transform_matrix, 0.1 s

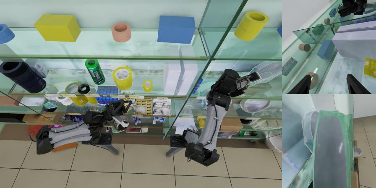R 210 -530 422, 34 -93 -15, -93 -30 -23, 23. L 104 71 383, 27 -79 56, 41 -43 -80, 62. Camera -198 -26 971, 52 3 -86, 4 -100 -2
right matrix: -0.173 -0.926 0.336 0.210 -0.218 -0.296 -0.930 -0.530 0.960 -0.234 -0.151 0.422; gripper: 0.023
left matrix: -0.874 0.407 0.265 0.104 -0.440 -0.434 -0.786 0.071 -0.205 -0.804 0.558 0.383; gripper: 0.062

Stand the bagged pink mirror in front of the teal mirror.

right matrix: -0.152 -0.955 0.257 0.221 -0.163 -0.232 -0.959 -0.570 0.975 -0.187 -0.121 0.422; gripper: 0.000
left matrix: -0.874 0.406 0.266 0.104 -0.440 -0.432 -0.787 0.071 -0.205 -0.805 0.556 0.383
